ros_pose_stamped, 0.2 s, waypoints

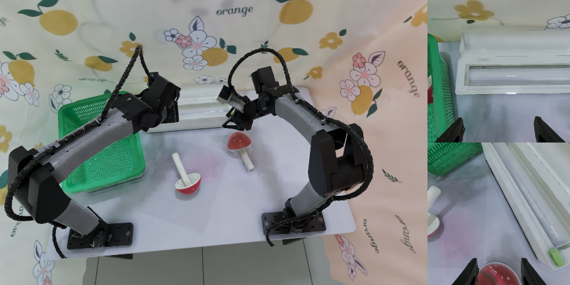R 325 -120 141, 16 69 -71, 92 -36 -15, 45. L 345 94 189, 63 2 -78, 3 -100 0, 73. Camera -129 -44 868, 46 -3 -89, -7 -100 0
right_pose: {position: {x: 0.3247, y: -0.1199, z: 0.1407}, orientation: {x: -0.781, y: -0.496, z: -0.270, w: 0.267}}
right_gripper: {position: 0.0454}
left_pose: {position: {x: 0.3455, y: 0.0939, z: 0.1892}, orientation: {x: -0.943, y: -0.012, z: -0.332, w: 0.004}}
left_gripper: {position: 0.0734}

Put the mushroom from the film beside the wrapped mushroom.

right_pose: {position: {x: 0.3089, y: -0.1027, z: 0.1671}, orientation: {x: -0.797, y: -0.465, z: -0.288, w: 0.255}}
right_gripper: {position: 0.0465}
left_pose: {position: {x: 0.3371, y: 0.1291, z: 0.1990}, orientation: {x: -0.947, y: -0.003, z: -0.320, w: -0.007}}
left_gripper: {position: 0.0760}
